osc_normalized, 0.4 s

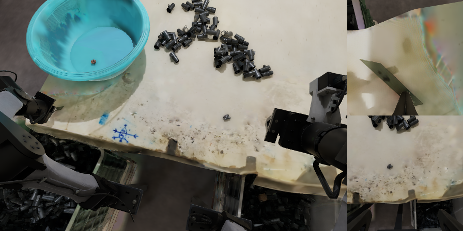R 275 -234 303, 47 -1 -88, -1 -100 1, 92. L 239 526 15, 28 18 -94, 94 -23 24, 0. Camera 103 -8 700, 32 8 -94, 25 -97 0

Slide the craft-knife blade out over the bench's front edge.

[0.000, 0.000, 0.000, 0.000, 0.000, 0.000, -1.00, -0.038, 0.075, 0.000, 0.005, 0.002, -0.005, 1.00]
